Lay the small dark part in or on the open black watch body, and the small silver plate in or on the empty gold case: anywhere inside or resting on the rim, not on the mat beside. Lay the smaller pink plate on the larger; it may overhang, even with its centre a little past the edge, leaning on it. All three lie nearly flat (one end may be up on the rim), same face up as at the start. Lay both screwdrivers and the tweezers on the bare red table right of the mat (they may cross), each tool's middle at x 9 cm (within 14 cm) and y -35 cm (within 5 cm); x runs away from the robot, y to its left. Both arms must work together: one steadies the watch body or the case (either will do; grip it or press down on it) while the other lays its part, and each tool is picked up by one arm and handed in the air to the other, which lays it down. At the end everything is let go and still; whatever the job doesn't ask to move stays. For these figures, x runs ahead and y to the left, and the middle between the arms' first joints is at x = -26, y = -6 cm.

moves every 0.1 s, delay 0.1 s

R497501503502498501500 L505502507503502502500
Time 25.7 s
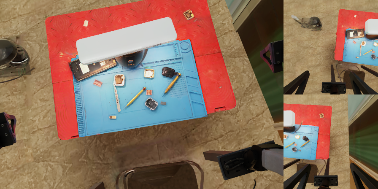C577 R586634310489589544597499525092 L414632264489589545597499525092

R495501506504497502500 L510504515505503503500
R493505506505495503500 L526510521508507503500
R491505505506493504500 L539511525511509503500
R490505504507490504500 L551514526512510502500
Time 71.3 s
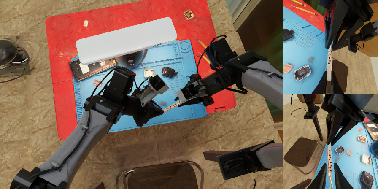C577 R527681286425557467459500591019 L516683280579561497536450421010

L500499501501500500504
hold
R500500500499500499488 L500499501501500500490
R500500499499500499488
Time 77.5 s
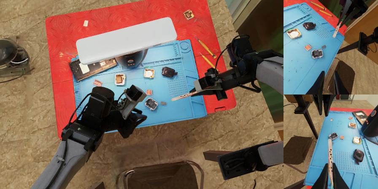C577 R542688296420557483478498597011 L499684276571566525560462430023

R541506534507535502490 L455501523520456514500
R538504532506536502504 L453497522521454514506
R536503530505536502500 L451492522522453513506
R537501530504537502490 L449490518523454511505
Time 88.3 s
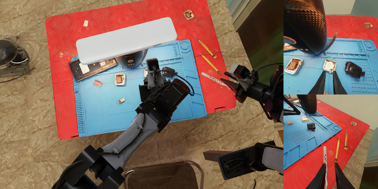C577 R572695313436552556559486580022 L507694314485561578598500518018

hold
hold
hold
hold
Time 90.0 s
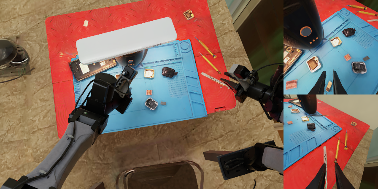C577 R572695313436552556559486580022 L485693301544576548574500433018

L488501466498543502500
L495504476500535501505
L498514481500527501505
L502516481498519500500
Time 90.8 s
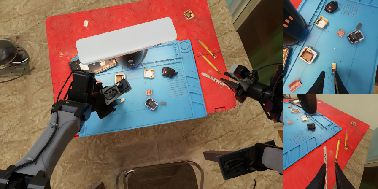C577 R572695313436552556559486580022 L479698295550582529546504411022

L507495491499506494500
L506496491499505495500
L505497493499504496500
L503497495499502497500
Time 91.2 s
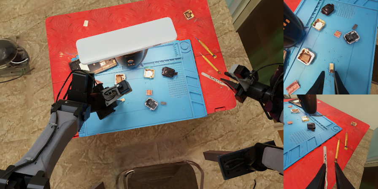C577 R572695313436552556559486580022 L480698294553580527543502410022

L502498496
L500499498
hold
hold
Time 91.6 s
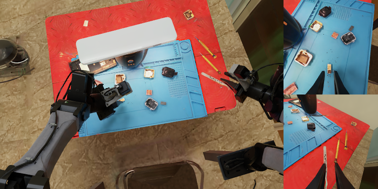C577 R572695313436552556559486580022 L480697293556579525541500409022

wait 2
L504510498499498500500
L508519497498497501500
L509522499498496501500
L509521506500495501500
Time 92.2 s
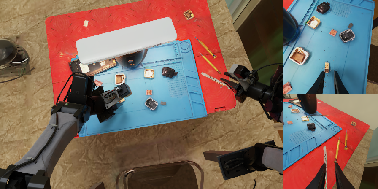C577 R572695313436552556559486580022 L481700291556579524542498409022

L504517512501494501500
L498514515502494502500
L498510514502495502500
L497510511501495502500
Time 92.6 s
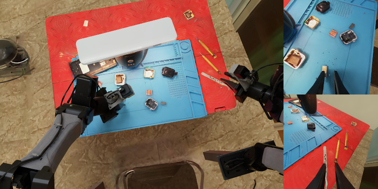C577 R572695313436552556559486580022 L482702291556579525543498410022

L498510509501496502500
L499510508500496502500
L499510507500497502500
L499510506500497502500
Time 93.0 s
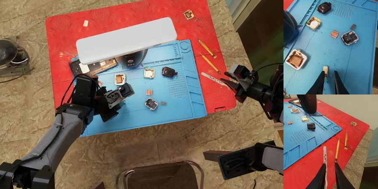C577 R572695313436552556559486580022 L482702292556578527544499410022

L498509505500497502500
L497508502499497502500
L497508500498498503500
L497507498498499503500
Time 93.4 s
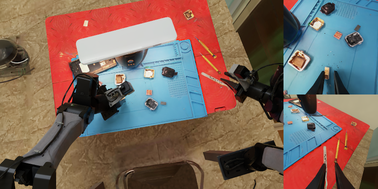C577 R572695313436552556559486580022 L482703295555578529546501411022

L498505497
L498504497
L499504497
L499504497498500501484
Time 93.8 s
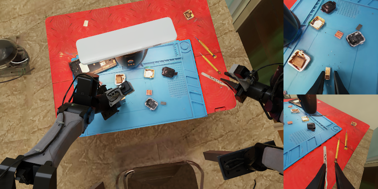C577 R572695313436552556559486580022 L482703295555578529546501411022

L499503497498500501484
L500503495497500500493
L500503494497501500500
L500503494497501500500
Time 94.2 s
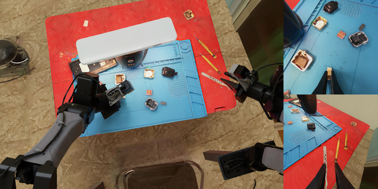C577 R572695313436552556559486580022 L482703296554578531547503412010

L500503494497501500500
L500503494497501500500
L500503494497501500500
L500503494497501500500
L500503494497501500500
L500503494497501500500
L500503494497501500500
L500503494497501500500
L500503494497501500500
L506477506506502497500
L511451518515503493500
L511446517516503493500
L510440517517503493500
L510437519519503493500
L511438521519503493500
L523436533521500489500
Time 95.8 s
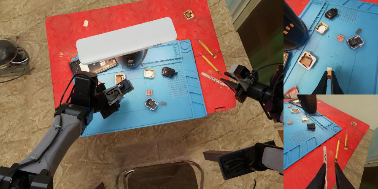C577 R572695313436552556559486580022 L482698297554577534547506412010

L534433544523498484500
L548435554524494478500
L556440562525491473500
L553454559520489473500
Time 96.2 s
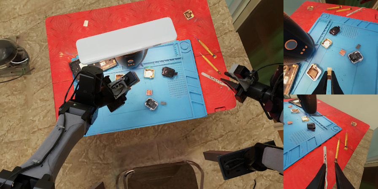C577 R572695313436552556559486580022 L490691304559568543551509415010

L547460554517489475500
L533465542514490480500
L524468533512492484500
L514468524511495488500
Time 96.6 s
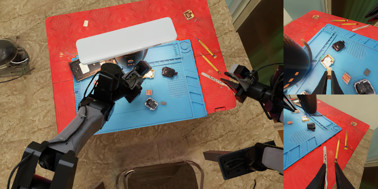C577 R572695313436552556559486580022 L502695313563559551562500422010

L510468520511497491500
L508467518512499492500
L508467517513500493500
L507472515512500495500
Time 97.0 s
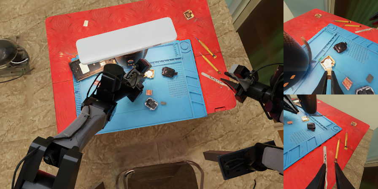C577 R572695313436552556559486580022 L502697314562559552565497424010

L506476513510500496500
L505478512510500496500
L505480511509501496500
L506478511509501496500
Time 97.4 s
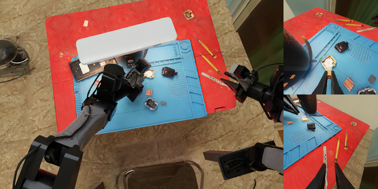C577 R572695313436552556559486580022 L502698314561560552566497425010

L506476511510501496500
L506474511510501495500
L507473511510502495500
L507473511510502495500
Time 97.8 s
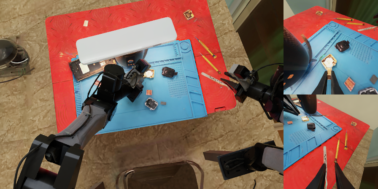C577 R572695313436552556559486580022 L502699314561560552567497426010

L507473511510502495500
L507474510510502495500
L507475510510502496500
L506477508508502496500
L505481506506502497500
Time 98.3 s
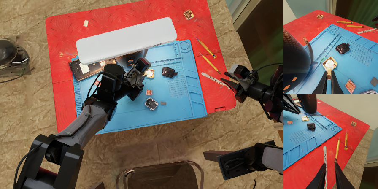C577 R572695313436552556559486580022 L502697315562557554567499425010

L504484504505501498500
L503487503504501498500
L502489502503501499500
L501490502
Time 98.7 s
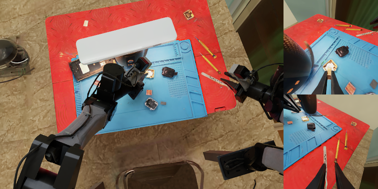C577 R572695313436552556559486580022 L503695316563554555566500425010

L500493501
L500496501
hold
L499503499
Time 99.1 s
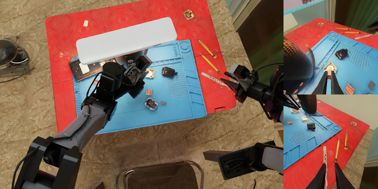C577 R572695313436552556559486580022 L504692317564552556565501424010

L499503499
L499503499
L499503499
L499503499
L499503499
L499503499
L499503499
L504508501499501500500
L510513504500503500500
L512519506500503500500
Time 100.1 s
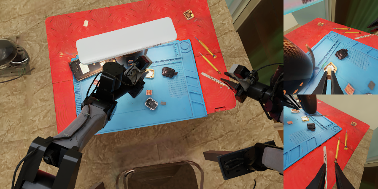C577 R572695313436552556559486580022 L504691318564552556565502424010

L512529505499504501500
L507536501497503501500
L502534499497502501500
L501523500
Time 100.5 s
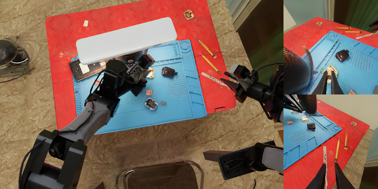C577 R572695313436552556559486580022 L506695319565553554564501423010

L501517501
L501515501
L501516500
L501517500
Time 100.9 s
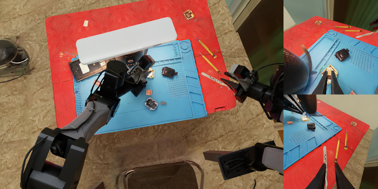C577 R572695313436552556559486580022 L506696319566553554563501422010

L501517500
L500515499
L500508499
hold
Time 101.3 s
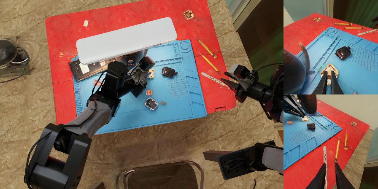C577 R572695313436552556559486580022 L506700319566553553563500422010

hold
L499502499
L499503498
L499503498
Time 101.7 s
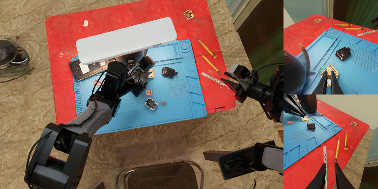C577 R572695313436552556559486580022 L507699319566552554563501422010

L499503498
L499503498
L499503498
L499503498
L499503498
L499503498
L499503498
L500503498
L500502499
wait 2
R491499496499497500500 L500501500500500500512
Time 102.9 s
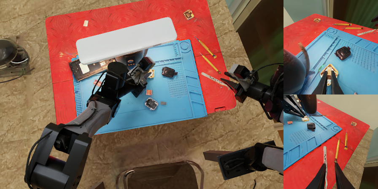C577 R572695313436552556559486580022 L507700319566553553563501422010

R482498492498495499500 L500501500500500500512
R464496483497492499500 L500500500500500500508
R453496477494492498500 L500498500
R443501469490492497500 L499492499
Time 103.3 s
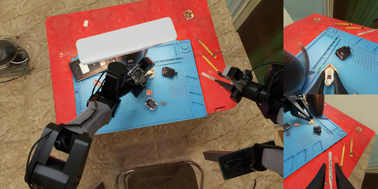C577 R563692311431551551550483585022 L507700319566553553563501422021

R441508464486493496500 L498487498
R442512464483493494500 L496479497
R444512467483493493500 L494471496501499500500
R447508478487495494500 L490465492499496503500
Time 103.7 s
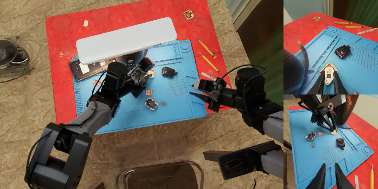C577 R539691298423556531530488595022 L506701318566554553562500422021

R448506486491498496500 L485460489498494505500
R467515491491501495500 L477464482494489509500
R481520496493502495500 L469473475490484513500
R493514505496505496500 L464484470486482516500
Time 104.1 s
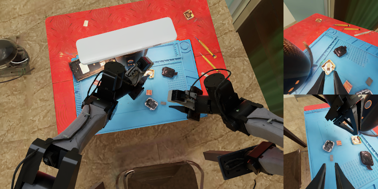C577 R523694288424563515518498598022 L503692314561558553566500425021

R497507509499505498500 L464490467484481516500
R497499510501504500500 L472493470486484513500
R497498510501504500500 L478493473487487509500
R497499509501504500500 L484493482491491506500
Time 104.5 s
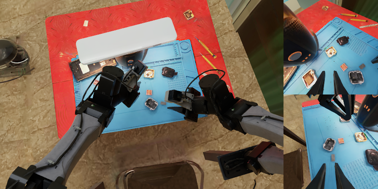C577 R523697288425565514519501598022 L495690306546572552574501433021

R498500508501504500500 L488492489495493503500
R498501506 L492488494499494502500
R499500504 L494485498501495501500
R499500503 L495484498501495500500
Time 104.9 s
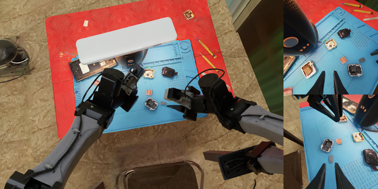C577 R522697290426565516522500598022 L492692303541577548576500435021

L496483498501496500500
L497485499502496500500
L498491500
L499497500
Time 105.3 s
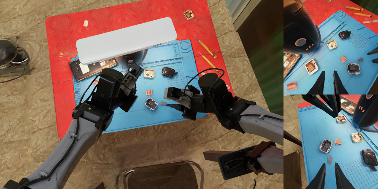C577 R522697290426565517523500597022 L491688303540576551578501438021

hold
hold
hold
hold
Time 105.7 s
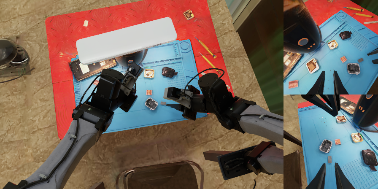C577 R522697290426565518523500597022 L491688302539577551579501439021

R496509497499497499500
R492518495499495499500
R492521495499495499500
R493517496500495500500
R495507501502497502500
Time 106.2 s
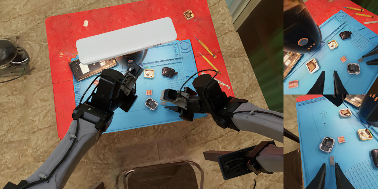C577 R521703289428568514521503598022 L491688302539577551579501439021

R497503503503498502500
R499502501
R501502500
R502503499
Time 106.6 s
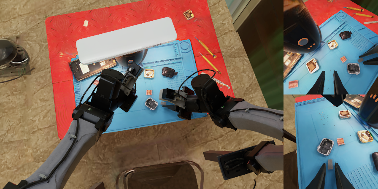C577 R519704291426566515521501598022 L491688302539577551579501439021

R502503498
R502503498
R502502498
R502503498
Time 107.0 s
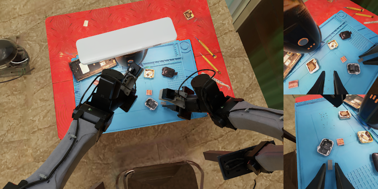C577 R519704291426566515520501598022 L491688302539577551579501439021

R502503497
R502503497
R502503497
R502503497
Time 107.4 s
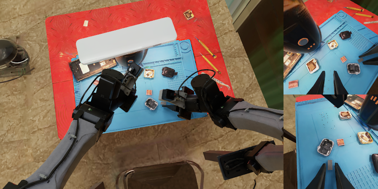C577 R519704291426566515519499598022 L491688302539577551579501439021

R502503496
R502503496
R502503496
R502503497
R502503497
R502503497
R502502498
R502502498
R502502498
R502502498
R502502498
R502502498
R502502498
R502502498
R502502498499501499485
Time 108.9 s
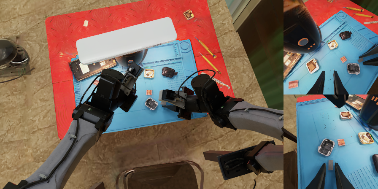C577 R519704290426565514518500598022 L491688302539577551579501439021

R502502498499501499485
R502502502500502499493
R503502504500503498500
R503502504500502498500
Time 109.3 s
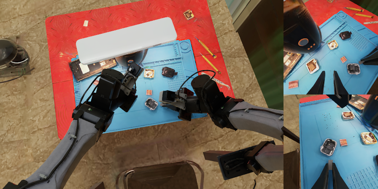C577 R519704289425565512517501599010 L491688303539577551579501439021

R502502503
R502502503
R502502503
R502501503
R501501503
R501501503
R501501503
R501501503
R501501503
R492479506506499506500 L504501490
R483457509511497513500 L507502479
R483449509512497514500 L511502472492499495500
R483444510513497515500 L512497474487496491500
R485449506510497513500 L510496479478490487500
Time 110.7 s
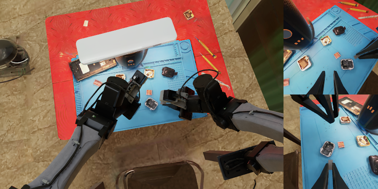C577 R519699290423562515518498598010 L495690296541578548577498437021

R485455503507495512500 L509500475469487485500
R491464500502492508500 L511501474464486484496
R495469497499488504500 L512505473461485484500
R492475497499488503500 L510513472458484485494
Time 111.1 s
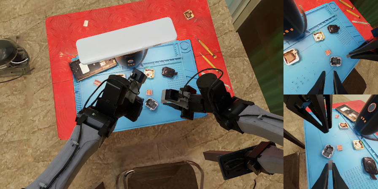C577 R519694289422561514516498599010 L499688291549580535581473447019

R488480499501489502500 L507519472455484486500
R482485498502491504500 L504518478456483487495
R477488500503492505500 L502514484458483488500
R480492502503495505500 L499512494466485491500
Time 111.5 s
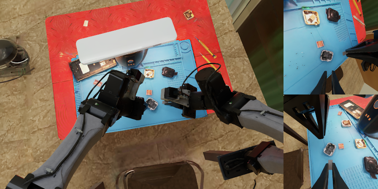C577 R520694289425566508512501599010 L502692285557581513581447473012

R485492504503496504500 L496512502473488495500
R488489508504498505500 L494515509481492498488
R490489509504499504500 L493519514487494501488
R489487509505498505500 L493516508490496502500
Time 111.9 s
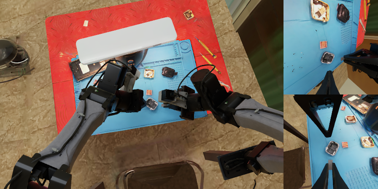C577 R519697287428569506511504599010 L502694288561579504579439492000

R488485508505498506500 L494511501491497502500
R486484508505497507500 L494507497492498501500
R486484508505497507500 L495506497492498501500
R486483508505497508500 L495506497492498501500
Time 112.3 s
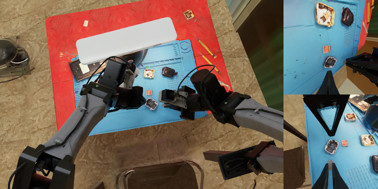C577 R520698287429570506512503599010 L502696290561579504579439494000

R486483508505497508500 L495506497492498501500
R486483508505497508500 L495506496493498501500
R487484507504497507500 L496505495495499501500
R490488504503497506500 L498503495497499500500
